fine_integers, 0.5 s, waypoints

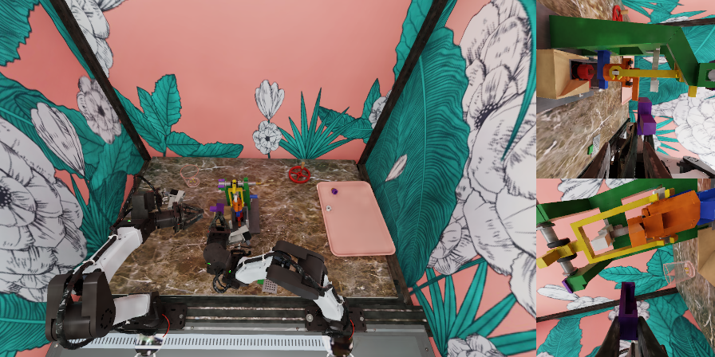R 286 105 190, 99 10 2, -1 30 -95, 16. L 294 174 187, 36 -89 -29, 7 -28 96, 32. Camera -122 -60 910, 63 -1 -78, 1 -100 2
28617,10468,18971,-10209,12614,-9132,1627,29398,17381,18724,18461,3167,2989,3187

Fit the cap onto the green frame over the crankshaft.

28642,10494,16671,-10675,12561,-9426,0,29389,17378,18726,18463,3161,2972,3240
